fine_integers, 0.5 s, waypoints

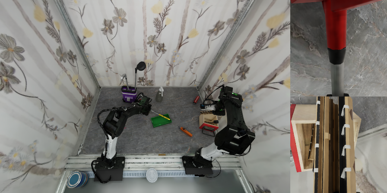R 297 -463 207, 17 -24 -96, 95 -21 22, 29. L 410 17 57, 40 -43 -81, 70 -43 58, 10. Camera -112 73 897, 63 -2 -78, -1 -100 1
29739,-46296,20726,22423,17540,-221,2882,40974,1671,5746,22334,11755,2131,1015

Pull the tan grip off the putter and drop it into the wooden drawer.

31142,-49972,21380,21001,17210,-3611,0,40704,1668,4373,22222,12075,1812,0
